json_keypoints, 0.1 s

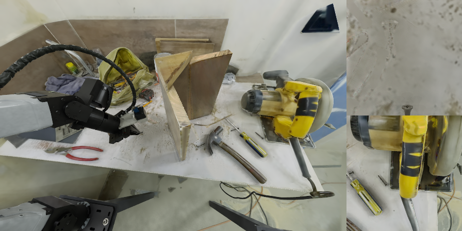R 279 -356 314, 46 1 -89, 0 -100 -1, 93. L 269 197 64, 15 -46 -88, -93 -36 3, 2. Camera 112 12 457, 53 11 -84, 11 -99 -6
{"right": {"points": [223.8, -357.1, 420.4, 278.8, -299.3, 314.4, 279.2, -412.4, 313.3]}, "left": {"points": [250.9, 251.4, 168.7, 258.9, 192.5, 63.9, 279.6, 200.5, 63.3]}}

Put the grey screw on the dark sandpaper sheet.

{"right": {"points": [223.8, -357.1, 420.5, 278.8, -299.2, 314.6, 279.2, -412.4, 313.4]}, "left": {"points": [251.9, 251.6, 173.4, 262.4, 192.1, 69.2, 281.0, 199.2, 69.0]}}
